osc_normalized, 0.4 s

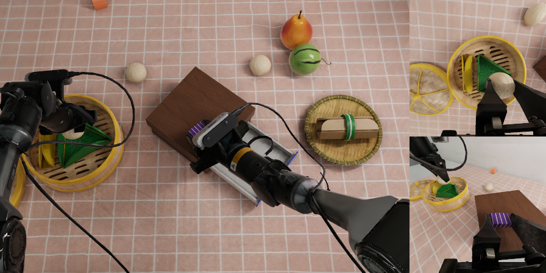R 363 15 117, 66 57 -49, 64 -77 -2, 43. L 394 289 117, 21 1 -98, 2 -100 -1, 41. Camera 16 7 941, 38 0 -93, -5 -100 -2

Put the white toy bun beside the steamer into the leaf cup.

[-0.003, 0.008, -0.071, 0.002, -0.003, 0.002, 0.22, 0.005, -0.003, -0.111, -0.007, 0.007, -0.135, 0.28]
